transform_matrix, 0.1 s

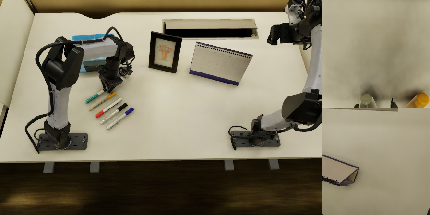R 277 -444 299, 46 -1 -89, 2 -100 2, 92. L 243 234 17, -22 30 -93, -79 -61 -1, 27. Camera -303 12 972, 42 -2 -91, -2 -100 1
right matrix: 0.889 0.020 0.457 0.277 0.026 -1.000 -0.006 -0.444 0.457 0.017 -0.889 0.299; gripper: 0.092
left matrix: 0.572 -0.789 -0.224 0.243 -0.729 -0.614 0.302 0.234 -0.376 -0.009 -0.927 0.017; gripper: 0.027

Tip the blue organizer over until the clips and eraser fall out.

right matrix: 0.888 0.022 0.459 0.277 0.027 -1.000 -0.006 -0.444 0.458 0.018 -0.889 0.299
left matrix: 0.653 -0.741 -0.154 0.259 -0.703 -0.670 0.239 0.221 -0.280 -0.048 -0.959 0.069
